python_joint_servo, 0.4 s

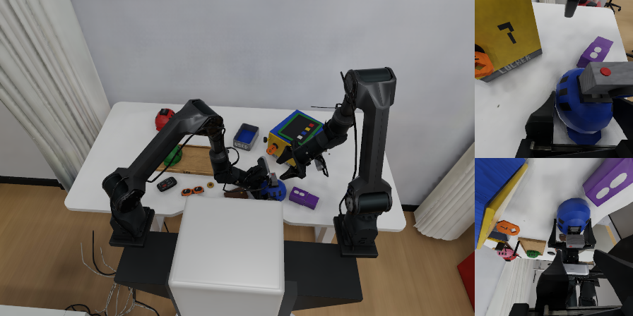R joints 7 118 -38 80 40 16, 244 -127 128, -3 64 -77, -99 -12 -7, 61. L joints -47 150 -60 30 -45 -2, 235 -94 20, 16 -75 -64, -98 -21 0, 87. Camera -478 -11 983, 67 3 -74, 5 -100 0
right.servo_j([0.130, 2.063, -0.669, 1.389, 0.704, 0.283])
right.gripper.move(0.061)
left.servo_j([-0.822, 2.622, -1.050, 0.524, -0.784, -0.038])
left.gripper.move(0.087)

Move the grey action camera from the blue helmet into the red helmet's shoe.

right.servo_j([0.169, 2.130, -0.707, 1.385, 0.693, 0.275])
right.gripper.move(0.060)
left.servo_j([-0.822, 2.623, -1.051, 0.524, -0.783, -0.039])
left.gripper.move(0.045)
